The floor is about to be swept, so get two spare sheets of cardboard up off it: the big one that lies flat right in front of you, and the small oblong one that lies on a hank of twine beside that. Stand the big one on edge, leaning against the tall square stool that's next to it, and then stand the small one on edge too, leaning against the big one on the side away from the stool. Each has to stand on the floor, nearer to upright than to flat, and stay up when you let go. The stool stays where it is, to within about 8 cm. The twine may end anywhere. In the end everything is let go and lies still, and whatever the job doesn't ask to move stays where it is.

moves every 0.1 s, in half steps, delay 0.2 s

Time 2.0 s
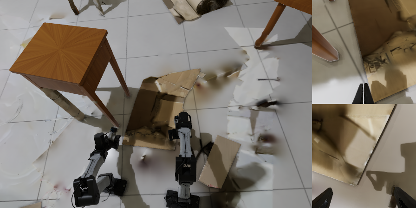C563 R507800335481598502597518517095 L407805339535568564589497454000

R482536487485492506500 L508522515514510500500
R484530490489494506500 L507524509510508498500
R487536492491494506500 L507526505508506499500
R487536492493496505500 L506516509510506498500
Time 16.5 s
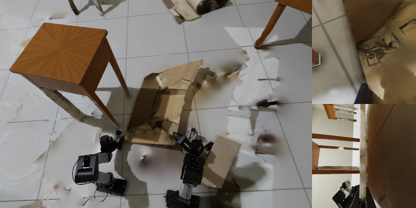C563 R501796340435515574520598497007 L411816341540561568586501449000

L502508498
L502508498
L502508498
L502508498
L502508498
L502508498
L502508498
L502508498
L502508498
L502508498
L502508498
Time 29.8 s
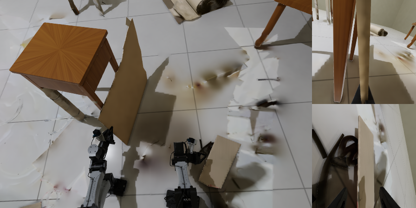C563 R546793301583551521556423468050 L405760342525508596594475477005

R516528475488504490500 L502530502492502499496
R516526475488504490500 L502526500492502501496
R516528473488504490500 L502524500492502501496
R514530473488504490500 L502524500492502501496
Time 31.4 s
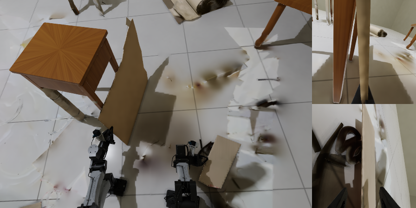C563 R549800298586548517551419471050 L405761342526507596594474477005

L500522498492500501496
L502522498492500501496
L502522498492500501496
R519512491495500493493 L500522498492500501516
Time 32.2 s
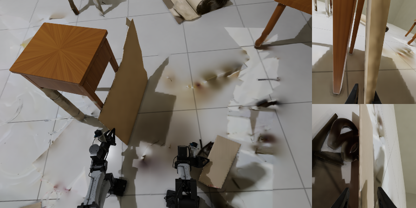C563 R553804293588545513547415474042 L406769341527517595593471479023

R522486521505492483500 L495440509521498505500
R509472533515492490464 L497442509521498503500
R503478522511494494464 L495452507516498501500
R502484510504496497485 L490462485505498503500
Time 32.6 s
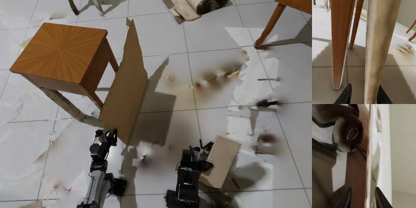C563 R559808289592537510539410482026 L406769341527518595593471479038

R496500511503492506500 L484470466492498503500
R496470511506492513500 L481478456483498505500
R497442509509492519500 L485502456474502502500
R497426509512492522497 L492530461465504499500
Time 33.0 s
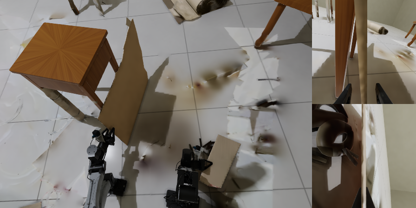C563 R560804290594533510535408480004 L403756338524509597595477479038

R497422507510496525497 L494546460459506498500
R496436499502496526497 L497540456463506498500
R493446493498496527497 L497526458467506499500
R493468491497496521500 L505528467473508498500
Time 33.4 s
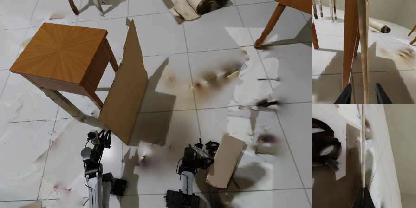C563 R560790292591538516541414470002 L400754334522516596596477482038

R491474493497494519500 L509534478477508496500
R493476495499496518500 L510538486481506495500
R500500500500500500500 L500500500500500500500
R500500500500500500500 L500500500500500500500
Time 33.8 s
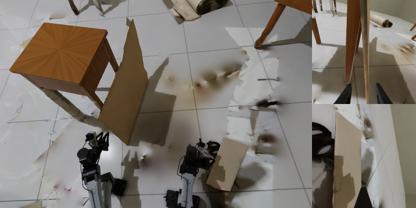C563 R560784291587547515550418472000 L400754330523524594596477482038

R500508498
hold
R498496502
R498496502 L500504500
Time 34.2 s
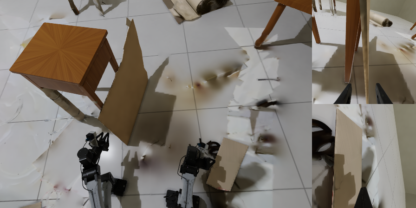C563 R560784290587547515550418472000 L400753330523524594596478482038

R497518507500500498528
R498542512500500498528
R500560514496502490535
R503558516496502486517
R505530517502502486509
R511512518503502479506
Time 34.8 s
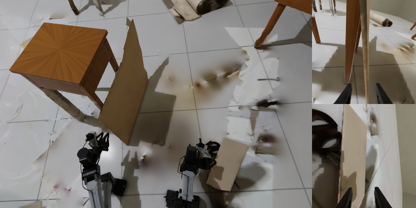C563 R560794290587548511549416478044 L400753330523524594596478482038

R513508518502502475506
R510514513496502474500
R507506509497500480500
R508496511501500480507
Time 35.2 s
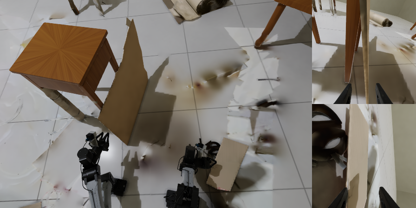C563 R561799292590542509543412480049 L400753330523524594596478482038

R508494511501502482507
R507504509497502482500
R505506507495502483500
R505504505495502483500
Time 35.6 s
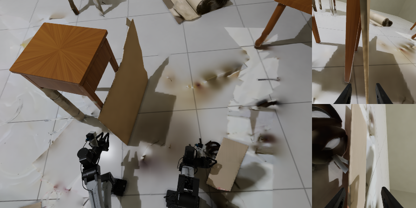C563 R563801293593535508536408483056 L400754330523524594596477482038

R505502505497500484500
R503496506500500488500
R501492504503500491500
R501488504503500493500
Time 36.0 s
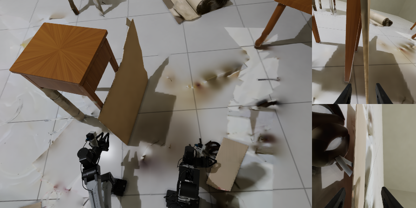C563 R563804293595529506530405488056 L400754330523524594596477482038

R498492502
R498496500
hold
hold
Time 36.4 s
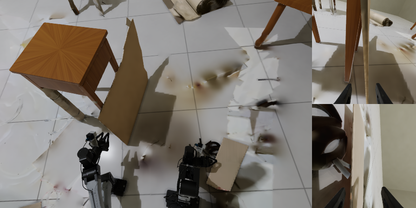C563 R564802294596527506528405486056 L400754330523524594596477482038

hold
hold
hold
hold
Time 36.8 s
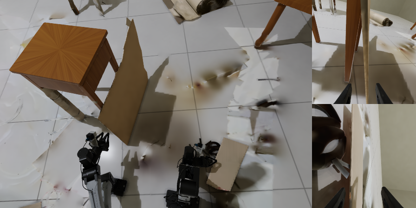C563 R564802294596526507527405486056 L400754330523524594596477482038

R505504491
R509508482
R515510477
R520508483
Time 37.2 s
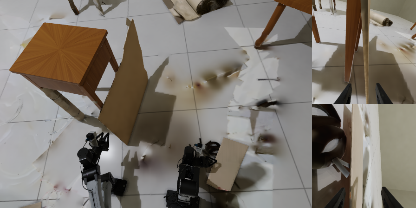C563 R563802293596526507527404487056 L400754330523524594596477482038

R523506492
R524504498506496501500
R523504502506494501500
R521502505506494501500
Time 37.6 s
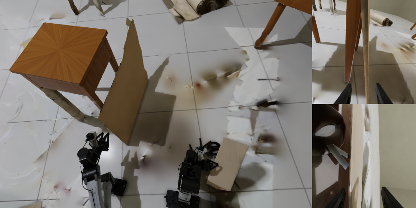C563 R566804288597525504526404489056 L400754330523524594596477482039

R520498509508494501500
R518498509509494503500
R517500507507494503500
R517504503507494503500
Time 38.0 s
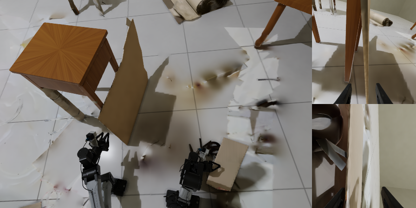C563 R569805286597525503525404489056 L400754330523524594596477482039

R513504506505494503500
R507502509504492501500
R504498514506492501500
R504500512504494501500
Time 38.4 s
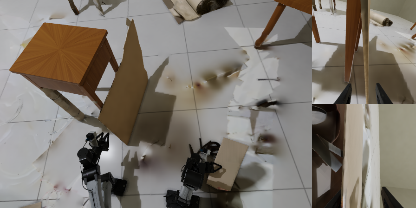C563 R571805285597525504525404488056 L400754330523524594596477482039

R504500510505496503500
R504502510505496503500
R503502508505496503500
R503500508
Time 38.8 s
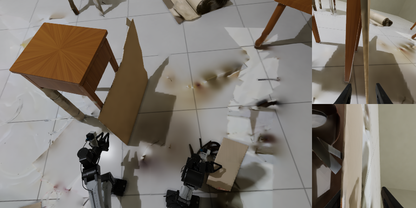C563 R571805286597525505526404488056 L400754330523524594596477482039

R501498506
R501496504
R501496504
R500496502
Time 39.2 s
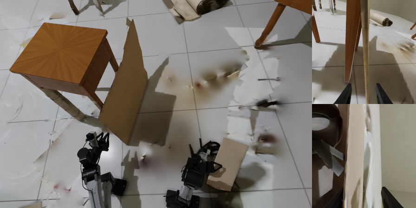C563 R571806286596527507527405488056 L400754330523524594596477482039

hold
hold
hold
hold
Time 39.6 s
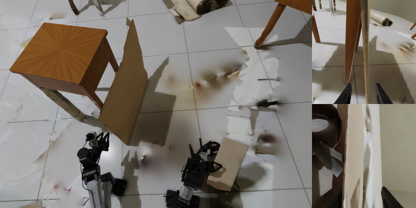C563 R571806286596527507527405487056 L400754330523524594596477482039

hold
hold
R502498500500500498460
R502498500500500498460
R500498500500500498462
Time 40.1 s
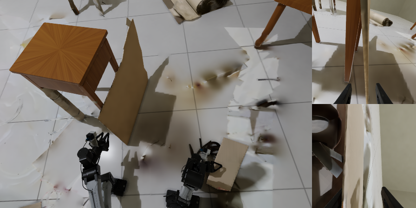C563 R571806287596527507527405487047 L400754330523524594596477482039

R500500500500500498483
hold
hold
R499502496
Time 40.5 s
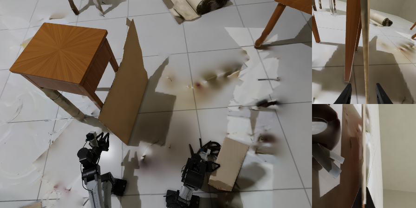C563 R571805287596526508527405486005 L400754330523524594596477482039

hold
R499502496
R499502496
R499502496
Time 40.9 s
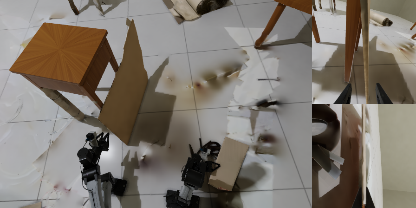C563 R571805287596525508526405486004 L400754330523524594596477482039

R499502496
R499502496
hold
hold
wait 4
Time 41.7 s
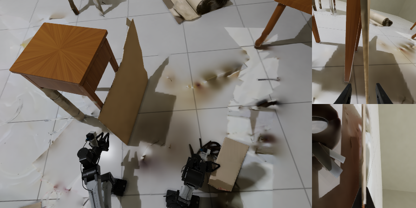C563 R571805287596525507526404486004 L400754330523524594596477482039

R498478502
R497458505
R491434507503502506497
R487428510506502511497
R476432514506500525497
R469442511504498536497
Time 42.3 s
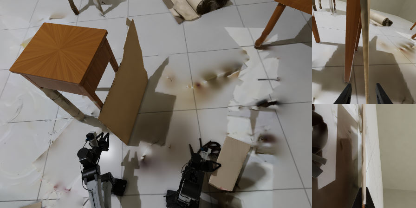C563 R571797287597524508525405481004 L400754330523524594596477482039

R460448506501498544497
R454452505504496550497
R450452504507496554497
R447450500509496555497
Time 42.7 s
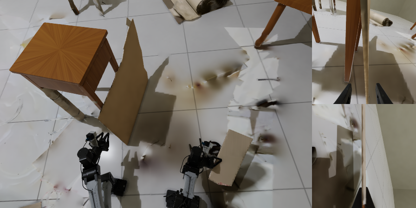C563 R569781292594532511534411470004 L400754330523524594596477482039

R456474491503498544497
R465496485499498531497
R475516480495498519497
R482512487496498513497
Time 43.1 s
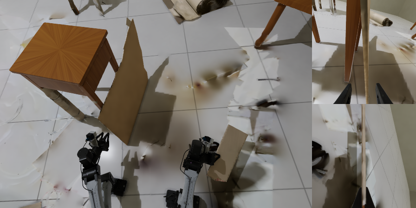C563 R564771295586549515551421465004 L400754330523524594596477482039

R487500494501498508497
R489496498503496508497
R492492499505498505497
R496490503
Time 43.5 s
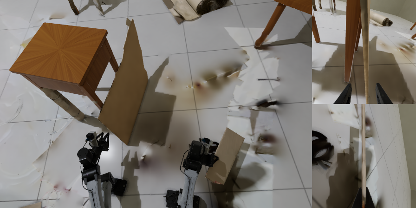C563 R562774293583554512555423468004 L400754330523524594596477482039

R499490504
R501492506
R501496504
hold
